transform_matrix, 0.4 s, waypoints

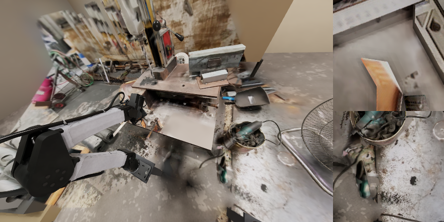R 277 -357 300, 46 -1 -89, 1 -100 1, 92. L 258 428 78, 32 56 -77, 88 -47 3, 59. Camera 53 3 549, 49 41 -77, 42 -88 -21
right matrix: 0.889 0.010 0.458 0.277 0.015 -1.000 -0.007 -0.357 0.457 0.013 -0.889 0.300; gripper: 0.092
left matrix: 0.343 0.883 0.320 0.258 0.685 -0.468 0.558 0.428 0.643 0.028 -0.766 0.078; gripper: 0.059

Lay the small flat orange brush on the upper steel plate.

right matrix: 0.889 0.010 0.458 0.277 0.015 -1.000 -0.007 -0.357 0.458 0.013 -0.889 0.300
left matrix: 0.317 0.905 0.284 0.253 0.653 -0.425 0.626 0.439 0.687 -0.014 -0.726 0.083
